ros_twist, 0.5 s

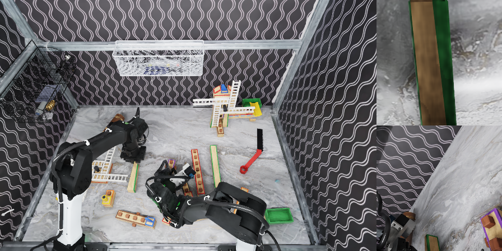R 300 -16 127, 97 7 -23, -17 -51 -85, 57. L 371 145 37, -2 2 -100, -7 -100 -2, 22. Camera -101 -108 914, 62 1 -79, 1 -100 -1

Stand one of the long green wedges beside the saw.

right_twist: {linear: {x: 0.001, y: 0.000, z: 0.000}, angular: {x: 0.00, y: 0.00, z: -0.01}}
right_gripper: {position: 0.058}
left_twist: {linear: {x: 0.066, y: -0.004, z: 0.053}, angular: {x: -0.33, y: 0.00, z: 0.60}}
left_gripper: {position: 0.000}
